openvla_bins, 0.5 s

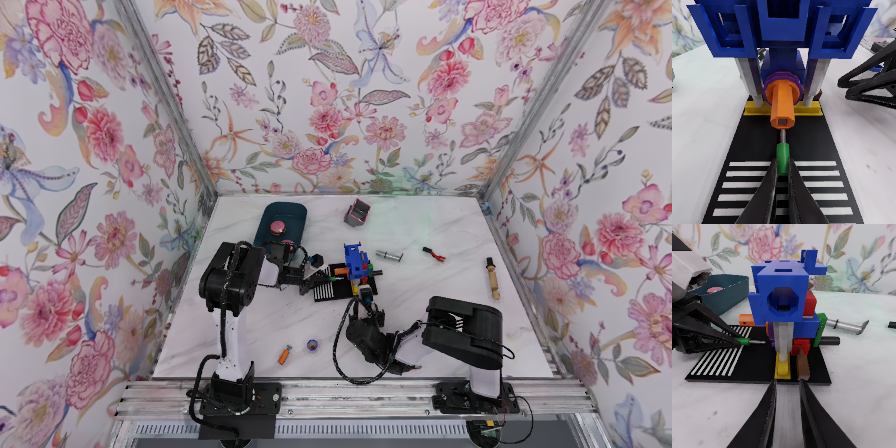R 77 230 885, -12 -56 82, 99 -11 7, 23. L -31 184 957, 91 17 39, 13 76 -63, 12. Camera 882, 1 -63 -77

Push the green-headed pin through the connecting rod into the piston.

128 128 128 128 128 129 62 128 128 128 128 128 128 0
